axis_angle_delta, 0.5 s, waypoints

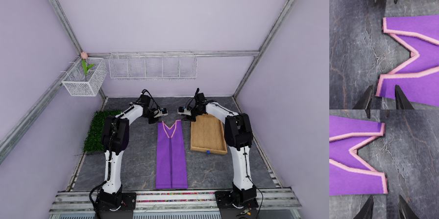R 484 -79 49, 15 66 -74, 98 -3 18, 36. L 473 85 49, 19 -60 -78, -98 -8 -17, 31. Camera -51 57 790, 64 -1 -77, -2 -100 0

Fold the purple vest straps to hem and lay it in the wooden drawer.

right position: 0.0 0.0 0.0; gripper: 3.6
left position: 1.9 0.1 0.2; rotation: -0.42 -0.18 -0.89 8.1; gripper: 3.2
